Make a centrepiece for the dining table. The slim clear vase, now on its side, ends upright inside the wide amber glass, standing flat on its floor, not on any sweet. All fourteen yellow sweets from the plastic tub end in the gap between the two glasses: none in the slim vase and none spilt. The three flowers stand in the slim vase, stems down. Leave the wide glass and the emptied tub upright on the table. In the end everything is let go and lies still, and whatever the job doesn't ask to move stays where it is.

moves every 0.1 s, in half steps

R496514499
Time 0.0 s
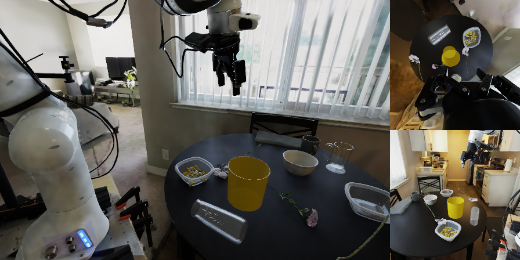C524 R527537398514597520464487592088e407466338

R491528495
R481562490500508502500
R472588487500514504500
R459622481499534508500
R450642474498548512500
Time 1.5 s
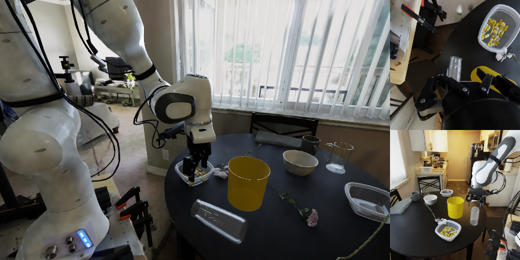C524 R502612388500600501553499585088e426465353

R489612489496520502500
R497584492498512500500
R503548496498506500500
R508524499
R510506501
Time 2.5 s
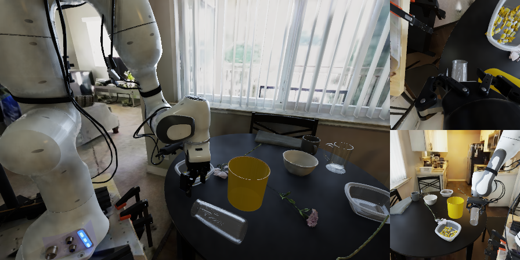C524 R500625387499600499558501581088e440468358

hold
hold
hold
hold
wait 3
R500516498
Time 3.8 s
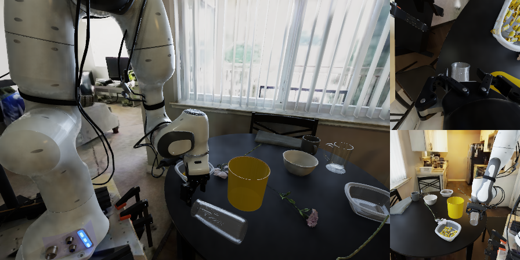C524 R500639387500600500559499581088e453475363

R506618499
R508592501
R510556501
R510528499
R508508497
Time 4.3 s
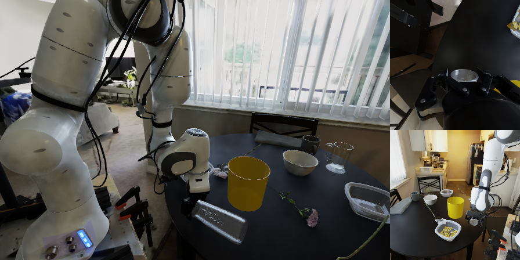C524 R501653387499600501559500581088e468486369

R506498497
R503496496
R503496496
R501496496498500498460
R502496498498500500460
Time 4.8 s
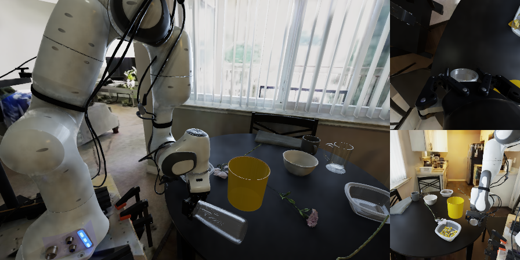C524 R501653387500600500559501581080e468486370

R500496498500500500460
R500496498500500500460
R500496498500500500460
R500496498500500500460
R500496498500500500460
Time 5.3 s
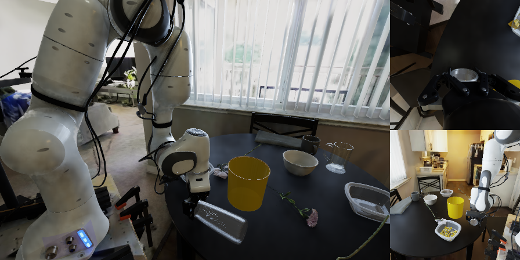C524 R501653387500600500559501581072e467486370

R500496498
R500496498
R500496498
R500496498
R500480498
R501462496
R505424493
R507388489
R512358484
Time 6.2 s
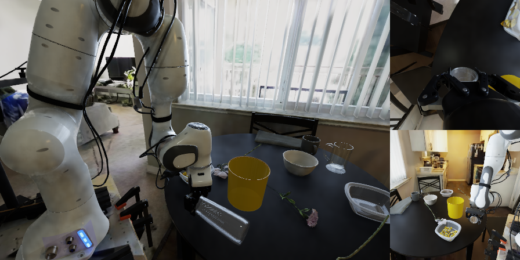C524 R503645386500600499560501580072e461481367

R516338480
R519340471
R522350467
R524370465
R526388467
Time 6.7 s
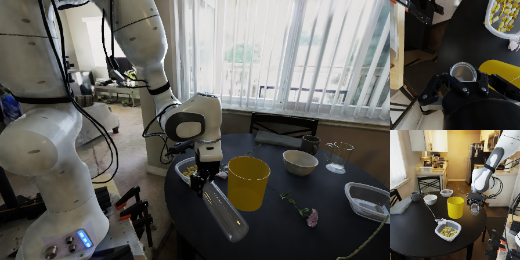C524 R510620381500600499560500580072e439468356

R528398468
R533400472
R537386475
R537370477502498504490
R534340484505498505490
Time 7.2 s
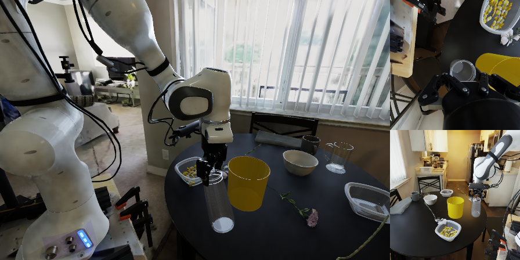C524 R514602376499600499560502580072e425465351

R531314486509498507490
R539304507511498509490
R551304524511496511490
R586340558512496513490
R619378584512496515490
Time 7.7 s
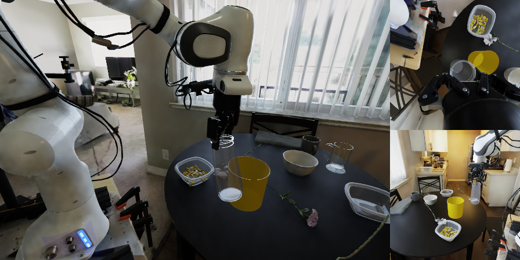C524 R521569378494600505561500580072e416465347

R650428606510496515490
R670466622508496515490
R672496620504496516490
R663510615502498514490
R633514594501500510490
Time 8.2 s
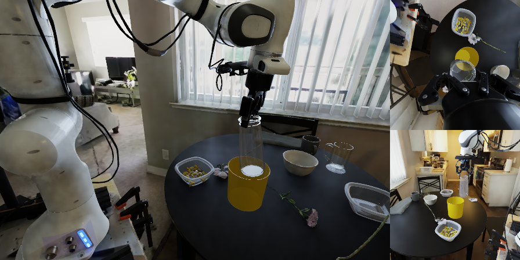C524 R546562395490599508559499581072e439468355

R604510576501500508490
R567502552501500506490
R541496535501500506490
R523492523
R514492518
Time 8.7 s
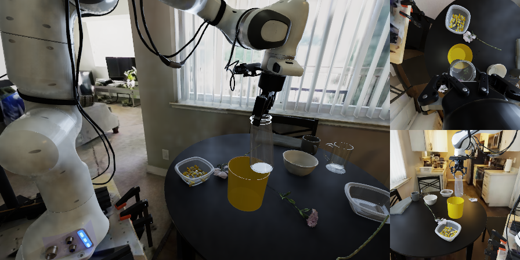C524 R555563401489599508559500581072e451473359

R512494517
R510498517
R512500515
R509502511
R507502505
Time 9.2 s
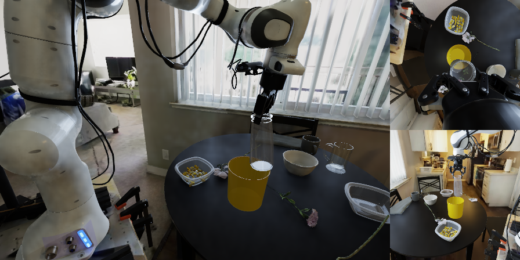C524 R556563403487599508559501581072e453474360

hold
hold
R498498496
R498498496
R496498497
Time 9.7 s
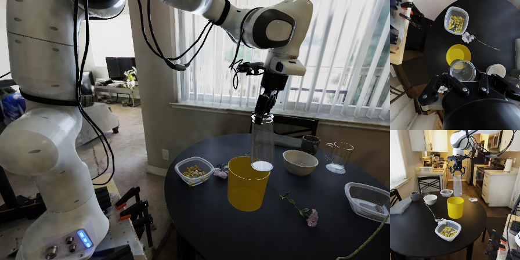C524 R557563403487599508559501581072e454474360

R496498499
R496498499
R496498499
R496498499
R496498499
R485504508502500502490
R472508516
R470540516509500509490
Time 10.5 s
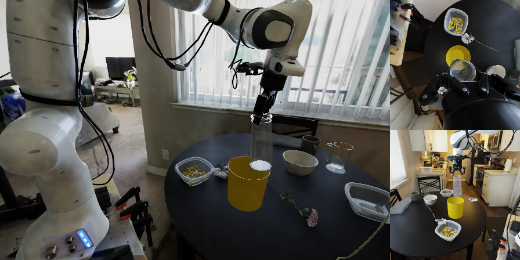C524 R555563405486598510559501581072e454474360

R471572512514500514490
R488606498516500516490
R508630485514498514490
R520646485509498507490
R523654493506498501490
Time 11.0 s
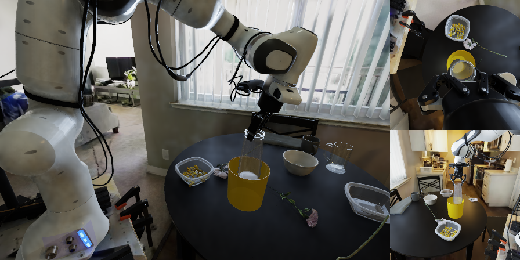C524 R552581404475595517560501580072e459478361

R518654502
R513648504
R511626505
R508606503
R508578503
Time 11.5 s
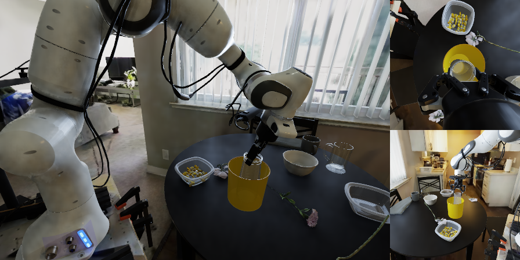C524 R553604404474595518560501580072e468484363

R508556503501498494490
R506536503501498494490
R506522503499498494490
R504516501
R504514501
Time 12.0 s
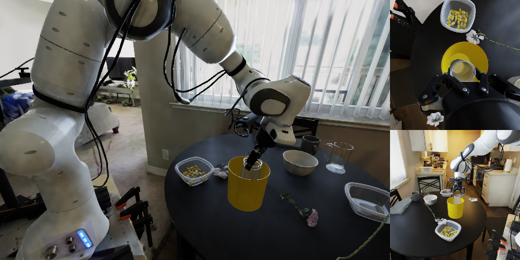C524 R553608404474595519560501580072e470486364

R504514501499498494516
R504514501499498494516
R502512500500498496516
R500512498500498498510
R496512497
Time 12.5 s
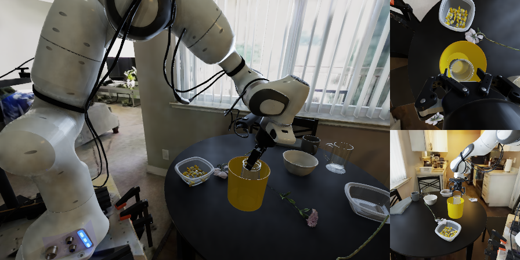C524 R554609405477595519559499581088e470486364

R495512495
R497508494
R500506496
hold
hold
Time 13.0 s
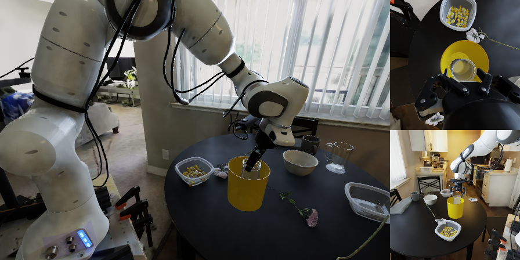C524 R554610404476595518559499581088e470486364

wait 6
R504486500
R506470497
R507446495
R507424493
R488414514496498502462
R468414536494496503462
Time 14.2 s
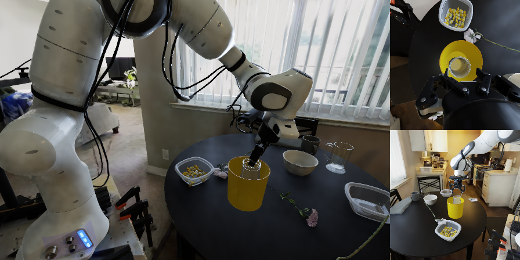C524 R556603405478596519559497581080e468484364

R435444577482488500465
R411474608471482498475
R391504626461474495484
R383518631455470494493
R389524627453468492500
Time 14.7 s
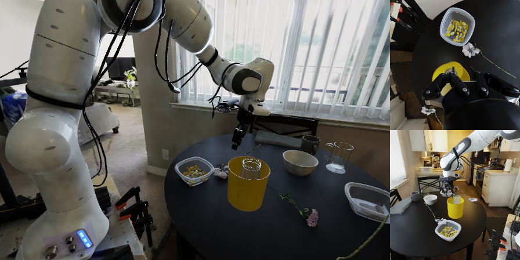C524 R540601429480598500545509589050e461483374

R398528622453468492500
R408532618451470496500
R418534619449470498500
R427540622447470498500
R431544625447470498500
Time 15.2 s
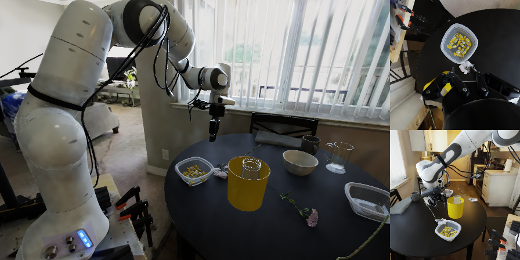C524 R518607453486594469524534591050e458492392

R435554625450474500500
R439560625454478502500
R453570607464486500500
R464578587474492499500
R488570552484498498500
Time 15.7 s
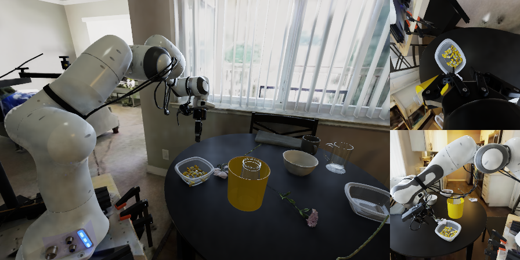C524 R502620475491585447509553584050e456515413

R505558524490502497500
R519528504492506497500
R522502495494506497500
R519486494494506497500
R517482492496506497500
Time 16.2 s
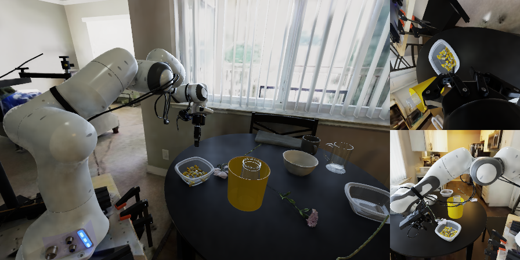C524 R501628478491584446509555583050e456526417

R515482490496506497500
R515486488494506497500
R511490491496504497500
R507496495
hold
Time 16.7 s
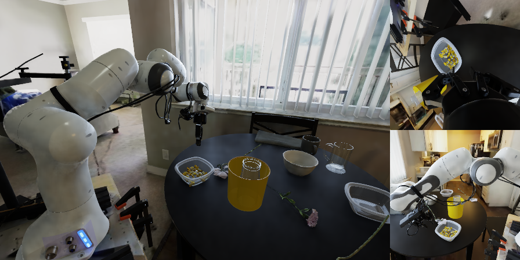C524 R504626476492583444512556582050e456526417

hold
hold
hold
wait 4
R499512492
R496524484
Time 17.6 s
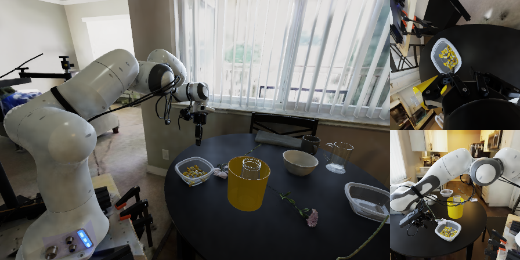C524 R503626476492582444512557582050e457527416

R494554465
R492582449
R490596439
R490594433
R491570443
